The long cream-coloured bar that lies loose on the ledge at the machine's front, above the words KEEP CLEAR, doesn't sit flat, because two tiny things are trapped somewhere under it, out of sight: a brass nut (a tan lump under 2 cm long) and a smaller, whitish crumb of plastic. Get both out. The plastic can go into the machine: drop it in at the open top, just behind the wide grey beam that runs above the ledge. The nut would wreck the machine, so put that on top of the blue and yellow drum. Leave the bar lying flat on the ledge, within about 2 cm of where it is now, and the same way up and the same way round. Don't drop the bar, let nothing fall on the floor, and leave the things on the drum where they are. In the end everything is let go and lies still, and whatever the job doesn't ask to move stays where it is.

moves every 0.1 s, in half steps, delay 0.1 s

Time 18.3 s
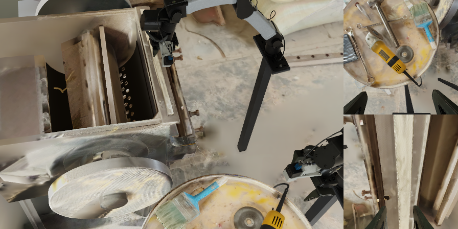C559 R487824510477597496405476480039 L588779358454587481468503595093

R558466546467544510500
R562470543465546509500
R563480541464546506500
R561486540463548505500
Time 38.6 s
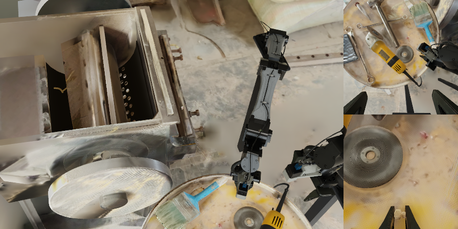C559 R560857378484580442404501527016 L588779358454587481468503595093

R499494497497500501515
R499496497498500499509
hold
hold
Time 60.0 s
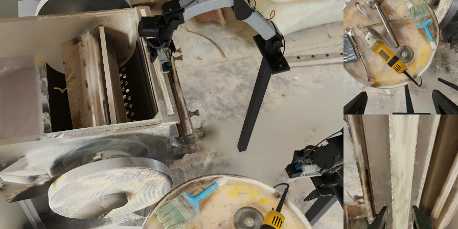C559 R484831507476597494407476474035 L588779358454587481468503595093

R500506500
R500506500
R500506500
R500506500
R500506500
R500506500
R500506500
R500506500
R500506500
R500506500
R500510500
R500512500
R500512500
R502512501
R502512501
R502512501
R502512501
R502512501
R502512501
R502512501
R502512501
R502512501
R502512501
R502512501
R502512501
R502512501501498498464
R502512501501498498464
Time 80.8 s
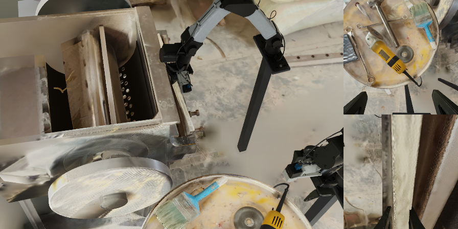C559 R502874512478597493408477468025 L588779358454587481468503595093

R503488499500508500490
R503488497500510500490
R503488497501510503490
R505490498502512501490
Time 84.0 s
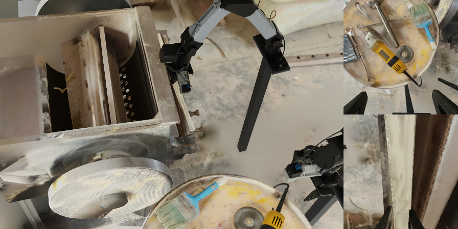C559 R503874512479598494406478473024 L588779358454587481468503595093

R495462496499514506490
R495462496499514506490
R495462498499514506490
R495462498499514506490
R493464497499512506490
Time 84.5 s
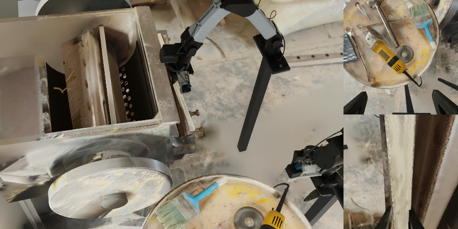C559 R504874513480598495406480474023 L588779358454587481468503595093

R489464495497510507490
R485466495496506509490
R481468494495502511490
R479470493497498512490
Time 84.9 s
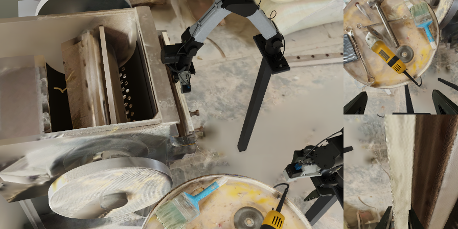C559 R506874514482598497404482480023 L588779358454587481468503595093

R479472493498496510490
R481478494498494510490
R483482495499492508490
R485488495499492506490
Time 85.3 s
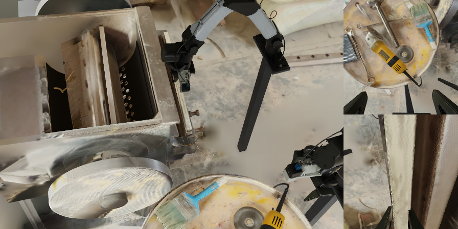C559 R505872513480598496404480482022 L588779358454587481468503595093

R488492497500492504490
R490494498502492505490
R490494498501494503490
R492496499
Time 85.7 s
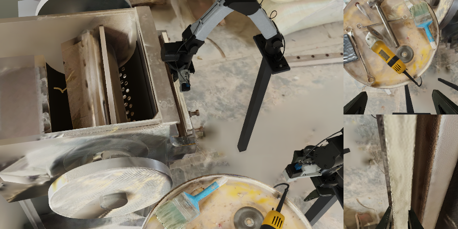C559 R504871513479598496404478480022 L588779358454587481468503595093

R494496499
R495496498
R495496498
R494496499
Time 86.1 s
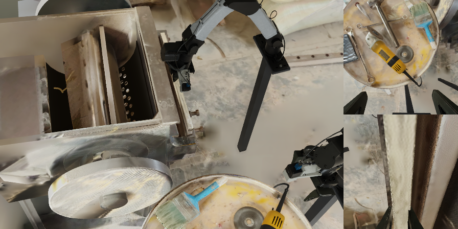C559 R504871513479598496405478478022 L588779358454587481468503595093

R494496499
R494498499
R495498498
hold
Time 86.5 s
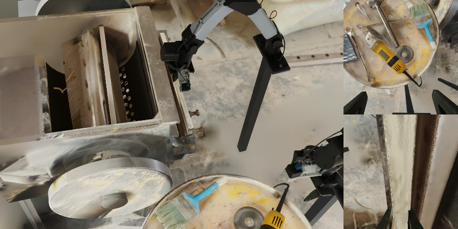C559 R503870512478598495405478478022 L588779358454587481468503595093

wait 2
R502504501
R502504501
R502512501
R503520499
R503524499
R504530500
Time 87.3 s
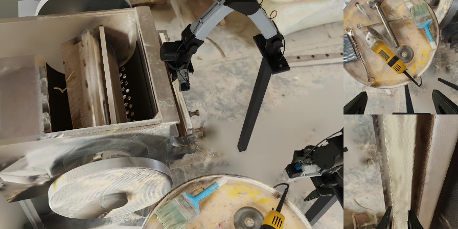C559 R502870512477597495405476479022 L588779358454587481468503595093

R508536501
R514538504
R518544504502500495490
R520550504503500493490
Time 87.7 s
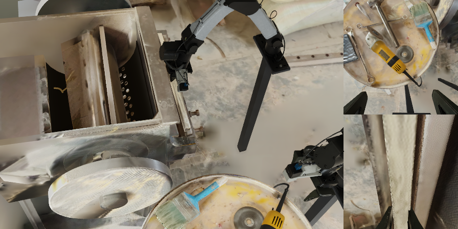C559 R500869512474596494406473479022 L588779358454587481468503595093

R524550506502500490490
R532552508504500486490
R534554508504500486490
R532552508504500486490
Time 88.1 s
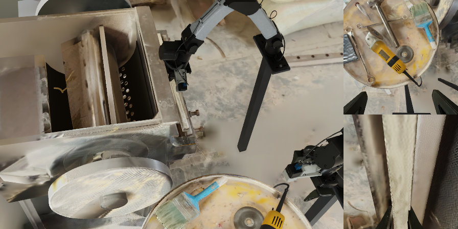C559 R499869511472596494407471479022 L588779358454587481468503595093

R534552508504500486490
R534554508504500486490
R534550508504500486490
R534542508504502486490
R529528504500502489490
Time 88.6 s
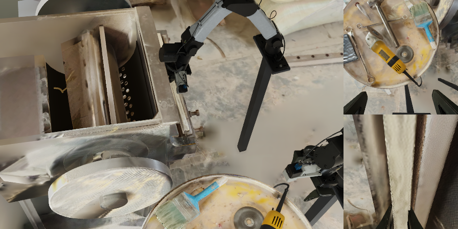C559 R500873512474596497407474476021 L588779358454587481468503595093

R521518498497506492490
R518514499495506491490
R518514499495506491490
R516514498494506493490
R516512498494506493490
R516512498494506493490
R516512498494506493490
R516512498496506494490
R516512498496504494490
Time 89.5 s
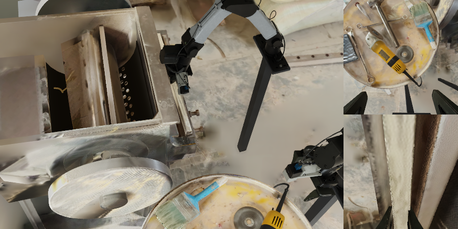C559 R501873512474596497407474475021 L588779358454587481468503595093

R514512498496504494490
R513512499496504494490
R512510499496504494490
R510510498496504494490
R510510498496502494490
R510510498496502494490
R510510498496502494490
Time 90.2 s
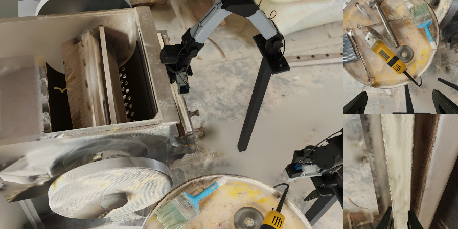C559 R501873512473596497406473476021 L588779358454587481468503595093

R510510498498502495490
R510510498498502495490
R510510498498502495490
R510510498498502495490
R510510498498502495490
R510502498498502495490
R510494498498502495490
R510486498498502495490
R511478496498502495490
R508474497497502497490
R502468496
R500500500500500500490
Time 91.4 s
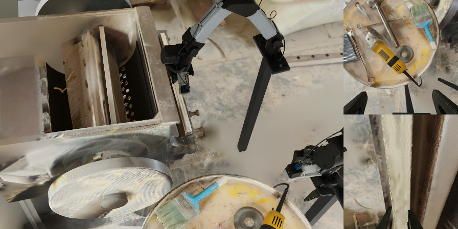C559 R503874512477597497405477480021 L588779358454587481468503595093

R500500500
hold
hold
R498500499500498500514
R498500499500498500505
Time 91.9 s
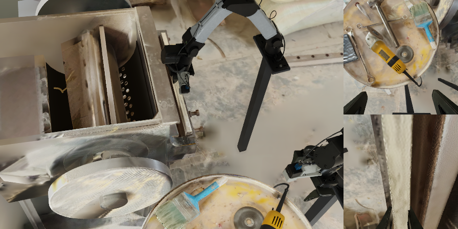C559 R504874512478597496404477482022 L588779358454587481468503595093

hold
R494496508512486503500
R496498509514482504500
R496498509514482504500
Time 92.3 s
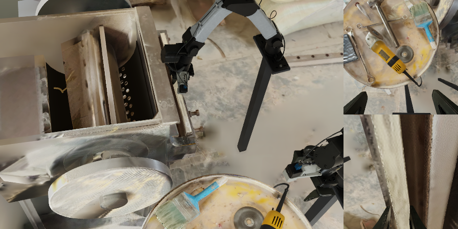C559 R504874511478597492403477490027 L588779358454587481468503595093

R495498511514482504500
R495498511512486503512
R495498511512488503512
R491496509509492504506
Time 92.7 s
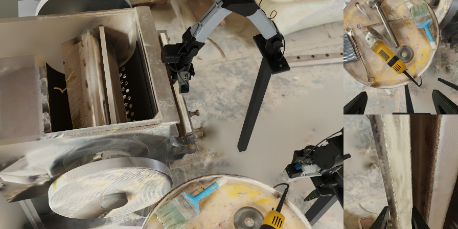C559 R505874512480598494403479484038 L588779358454587481468503595093

R485494504506496507500
R487496501502498505500
R490496498
R491484496
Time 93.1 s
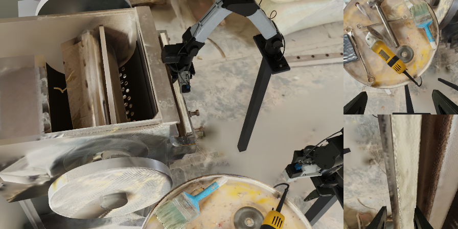C559 R505874513479598497404479481038 L588779358454587481468503595093

R492474494
R492450494
R492426494
R505406498497500507500
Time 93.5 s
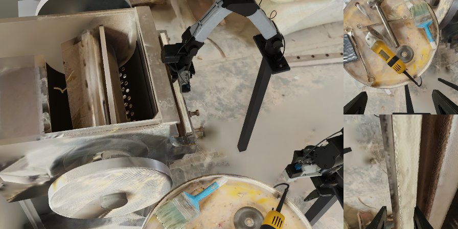C559 R505872514482598498404482481038 L588779358454587481468503595093

R520394500496500509500
R522400501494500513500
R535418505497500507500
R533444504
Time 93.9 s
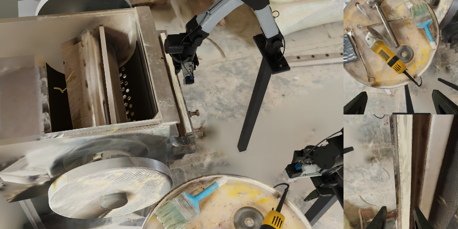C559 R510858515479598497404479481038 L588779358454587481468503595093

R526458501
R516470498
R508478497
R504482495
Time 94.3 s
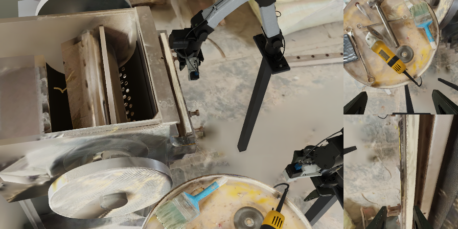C559 R513854515480598498404480481038 L588779358454587481468503595093

R504484495
R504484495
R505484498
R502486496
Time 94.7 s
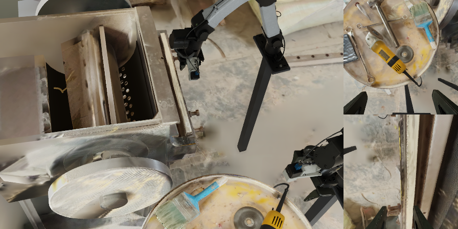C559 R513853515479598497404479480038 L588779358454587481468503595093

R501490498
hold
hold
hold
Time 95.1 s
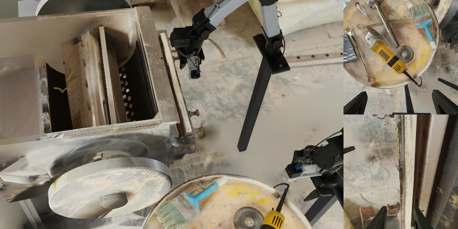C559 R513852515478598497404478481038 L588779358454587481468503595093

hold
hold
hold
hold
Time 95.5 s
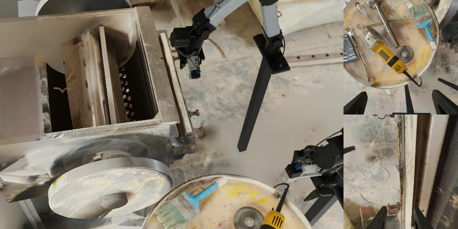C559 R513852515478598497404478481038 L588779358454587481468503595093

hold
hold
hold
hold
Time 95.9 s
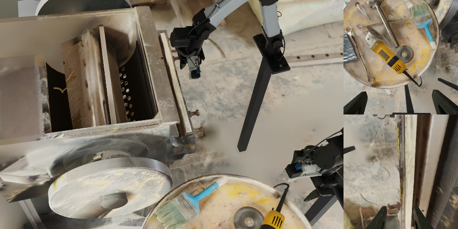C559 R513852515478598497404478481038 L588779358454587481468503595093

hold
hold
hold
hold
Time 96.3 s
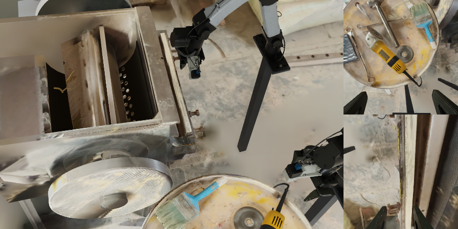C559 R513852515478598497404478481038 L588779358454587481468503595093

done
